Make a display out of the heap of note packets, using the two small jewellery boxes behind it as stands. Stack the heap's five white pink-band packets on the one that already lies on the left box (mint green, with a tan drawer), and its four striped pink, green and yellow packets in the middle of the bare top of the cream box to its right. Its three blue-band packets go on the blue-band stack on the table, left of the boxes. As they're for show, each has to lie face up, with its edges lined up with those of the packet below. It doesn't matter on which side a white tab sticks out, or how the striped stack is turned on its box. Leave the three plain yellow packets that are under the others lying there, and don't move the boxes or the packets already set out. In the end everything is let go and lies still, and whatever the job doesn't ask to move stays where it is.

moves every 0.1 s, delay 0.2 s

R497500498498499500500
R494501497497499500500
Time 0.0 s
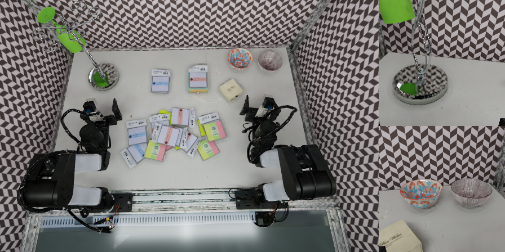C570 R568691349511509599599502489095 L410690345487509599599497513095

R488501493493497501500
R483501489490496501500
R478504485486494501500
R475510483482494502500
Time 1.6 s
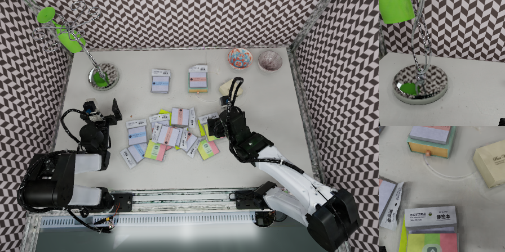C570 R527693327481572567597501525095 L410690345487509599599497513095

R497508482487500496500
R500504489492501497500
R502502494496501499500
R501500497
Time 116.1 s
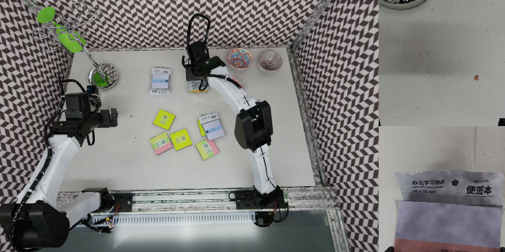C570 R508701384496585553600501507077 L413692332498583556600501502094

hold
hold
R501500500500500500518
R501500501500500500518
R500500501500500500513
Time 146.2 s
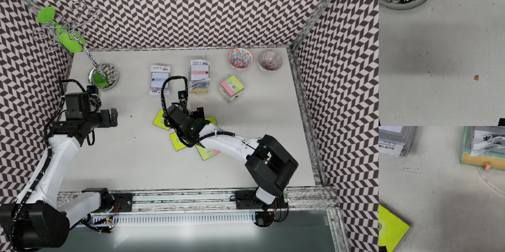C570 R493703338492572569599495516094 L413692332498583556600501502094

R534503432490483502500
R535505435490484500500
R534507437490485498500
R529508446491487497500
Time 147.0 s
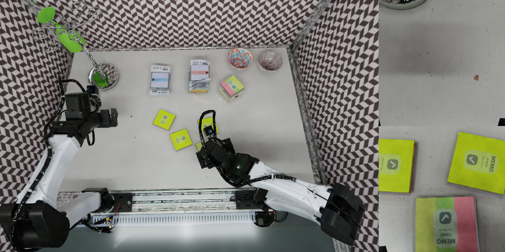C570 R518707301475582551590500543094 L413692332498583556600501502094

R506502489497497498500
R503499493
R502498495
R502498495
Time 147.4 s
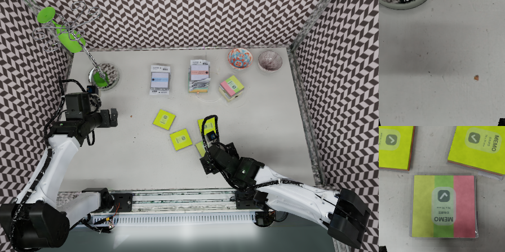C570 R521709296476585547589500546094 L413692332498583556600501502094

R501497496
R501497497
R500498498
hold
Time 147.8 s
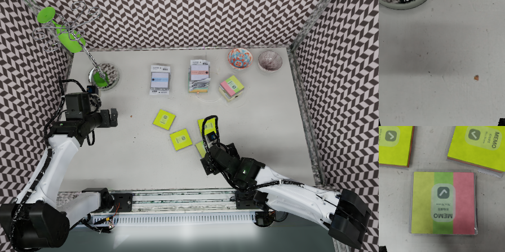C570 R522709295476585547588500547094 L413692332498583556600501502094

hold
hold
hold
hold
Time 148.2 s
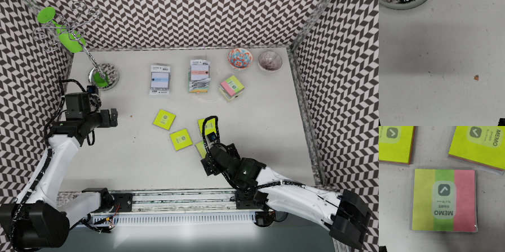C570 R522709294476585546588500547094 L413692332498583556600501502094

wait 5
R496501506
R493503512
R488511522
R483516530500501500500
R482520529
R482520524502501503500
R486517516503500505500
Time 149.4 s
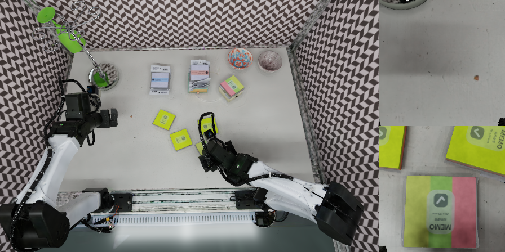C570 R521714299479587544588497547094 L413692332498583556600501502094

R491516510503500504500
R497516506502501503500
R500516504
R501512503
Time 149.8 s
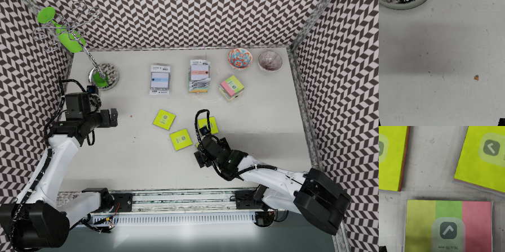C570 R516719303477586545588499547094 L413692332498583556600501502094

R502509502
R503507501
R504507500
R505508499
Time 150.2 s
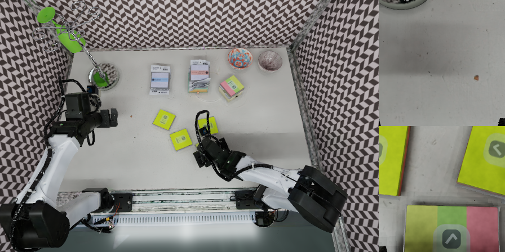C570 R515721304475585547588500547094 L413692332498583556600501502094

R506508499
R505507499
R503504500
hold
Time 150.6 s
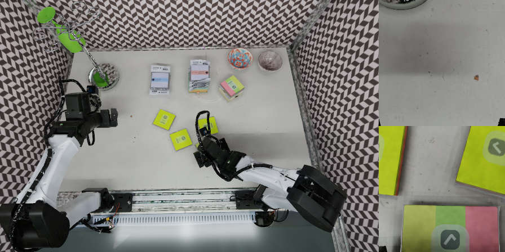C570 R516722304476585546588500547094 L413692332498583556600501502094

hold
hold
hold
R500501500500500500474
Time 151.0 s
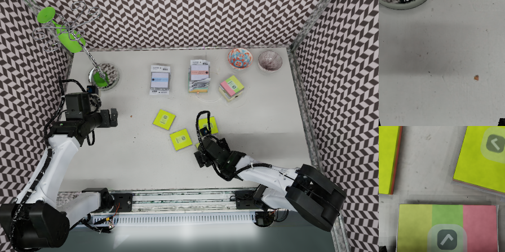C570 R516722304476585546589500546094 L413692332498583556600501502094

R500501500500500499474
R500500500500500499485
R501500499499500499492
R501500499500500499493
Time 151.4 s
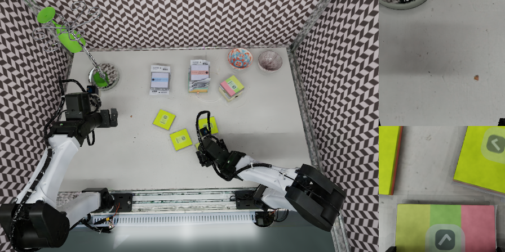C570 R516723304476585546589500546076 L413692332498583556600501502094

R501500499500500499493
R501495499
R501490500
R502476501
R502462504
R508450521501498501490
R515445536502497502490
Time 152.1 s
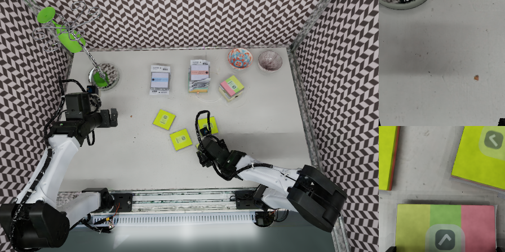C570 R517722303478586545589499547076 L413692332498583556600501502094

R526457549501495500490
R527469551500490499490
R527478556500487499490
R525482561500485500490
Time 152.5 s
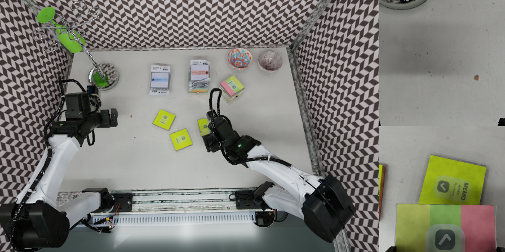C570 R522707315478585548591500542076 L413692332498583556600501502094

R522481561501484501490
R519478560503484502490
R513479551504485503490
R510481543503487502490
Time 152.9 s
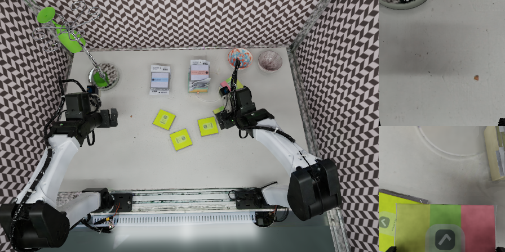C570 R536703338478587544589499545076 L413692332498583556600501502094

R505485529502489502490
R502487521502491502490
R498490510502492502490
R496491505502494502490
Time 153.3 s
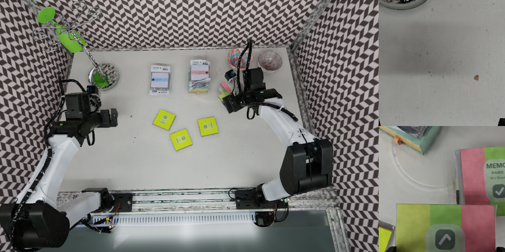C570 R541700353474586544585499552076 L413692332498583556600501502094

R495492503502495502490
R495491504502497503490
R495491505502497503490
R495491505502498502490
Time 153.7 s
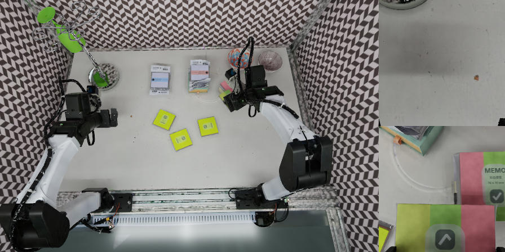C570 R542700353473587542583499555076 L413692332498583556600501502094

R496492505502498502490
R498495503
R499498501
hold
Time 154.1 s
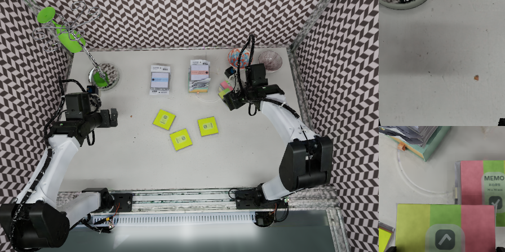C570 R541698355471585543582500557076 L413692332498583556600501502094

hold
hold
R502500507
R504500515
R508501528501499500490
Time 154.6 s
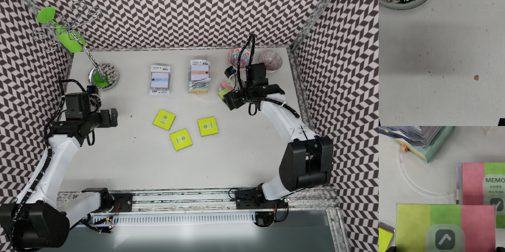C570 R540697355470585543582500557076 L413692332498583556600501502094

R512503537
R512508539
R511512537500497500490
R506517523499497500490
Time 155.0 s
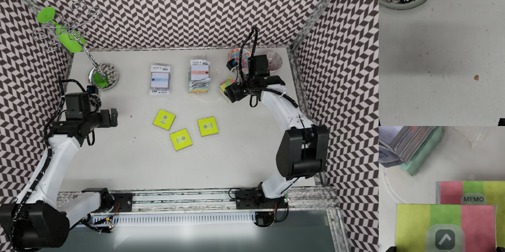C570 R543698365470585544582500557076 L413692332498583556600501502094

R502520512
R500518503
R498514502
R498510501
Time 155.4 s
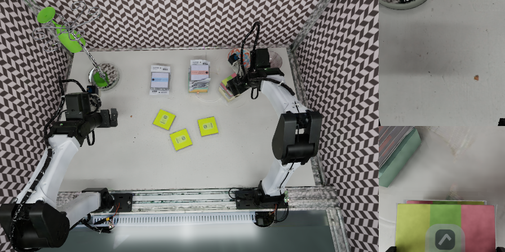C570 R546703373469585542581501558076 L413692332498583556600501502094

R499509499
R499509497
R499509497
R499510496
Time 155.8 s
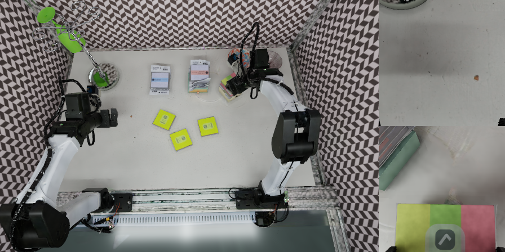C570 R546704374469585543581500559076 L413692332498583556600501502094

R499510496
R499508497
R499504499
hold
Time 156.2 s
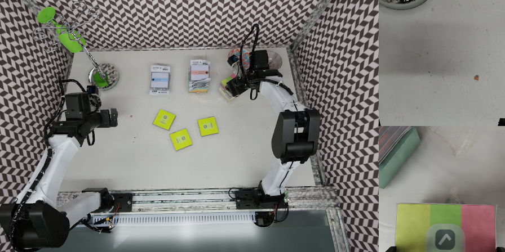C570 R546706373469585543581500559076 L413692332498583556600501502094

hold
hold
hold
R500500499500500500519
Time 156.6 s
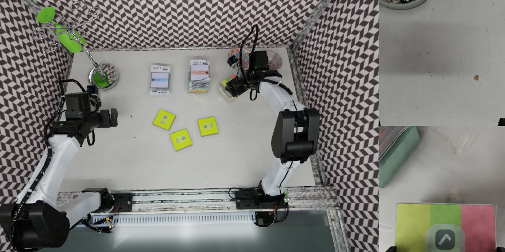C570 R545706374469585543581500559076 L413692332498583556600501502094

R500500499500500500519
R500500499500500500514
hold
hold
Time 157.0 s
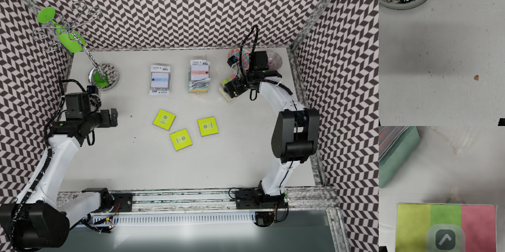C570 R545706374469585543581500559093 L413692332498583556600501502094

hold
R501492498
R501485497
R503467493
R505449491
R509443476503507500500
R513446460505514501500
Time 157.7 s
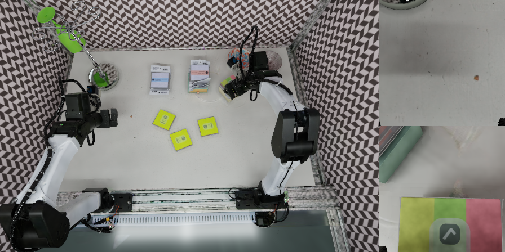C570 R546707372469586540581502559093 L413692332498583556600501502094

R517465443504521501500
R520484440502526501500
R519495448502528500500
R519496455504528500500
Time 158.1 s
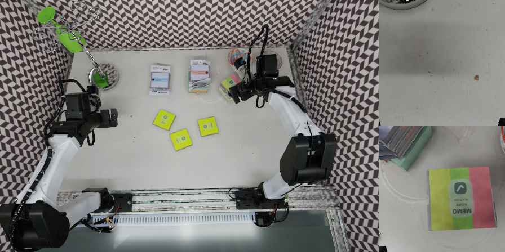C570 R549693358472584546586501551093 L413692332498583556600501502094

R515493465505525500500
R515491472506523500500
R513490483506519500500
R511493488505516499500
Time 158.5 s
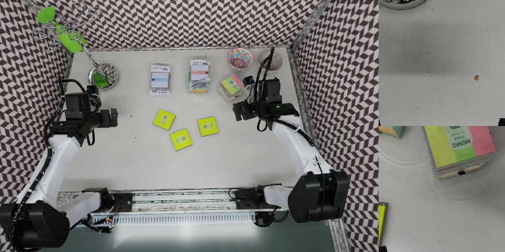C570 R553694340483585550595502530093 L413692332498583556600501502094

R509493495504511499500
R507493500503508499500
R506492503503506499500
R505492503503505499500
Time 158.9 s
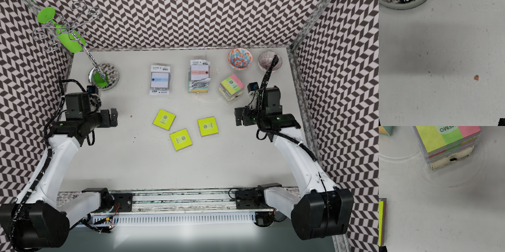C570 R555694335488584553598501520093 L413692332498583556600501502094

R504492503503504499500
R504492503503504499500
R503492503503503499500
R502493502503502500500
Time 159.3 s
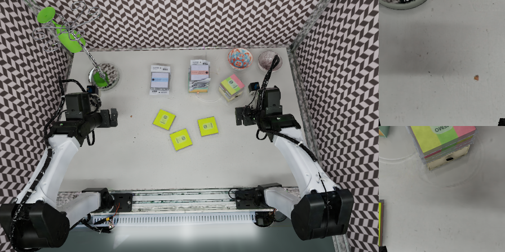C570 R555694335490584554599501517093 L413692332498583556600501502094

R501494502
R500496502
R500499502
hold
